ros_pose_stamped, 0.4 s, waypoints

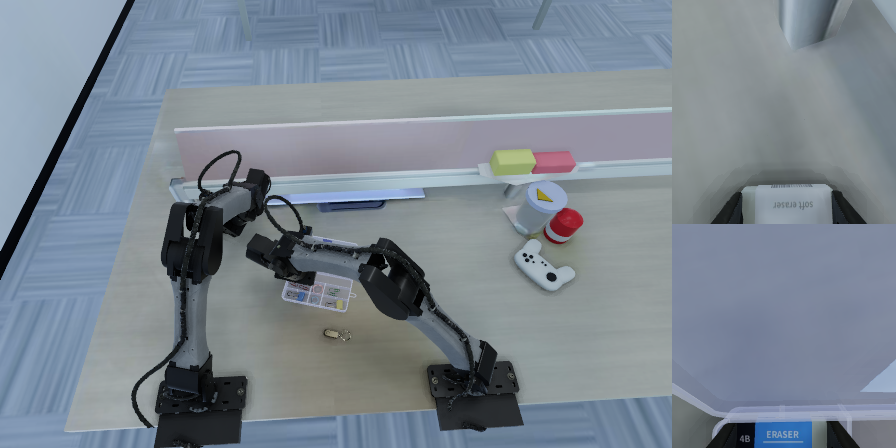R 295 82 17, 35 -10 -93, -28 -96 0, 51. L 470 307 17, 27 60 -76, 92 -38 2, 51. Camera -167 5 944, 55 -2 -83, -5 -100 -1
right_pose: {position: {x: 0.2955, y: 0.0815, z: 0.0168}, orientation: {x: 0.973, y: -0.137, z: 0.186, w: 0.027}}
right_gripper: {position: 0.0511}
left_pose: {position: {x: 0.4704, y: 0.3069, z: 0.0167}, orientation: {x: -0.777, y: -0.525, z: -0.295, w: 0.184}}
left_gripper: {position: 0.0513}

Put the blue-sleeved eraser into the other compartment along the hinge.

right_pose: {position: {x: 0.2942, y: 0.0817, z: 0.0321}, orientation: {x: 0.973, y: -0.137, z: 0.184, w: 0.028}}
right_gripper: {position: 0.0530}
left_pose: {position: {x: 0.4638, y: 0.3032, z: -0.0018}, orientation: {x: -0.788, y: -0.521, z: -0.272, w: 0.184}}
left_gripper: {position: 0.0443}
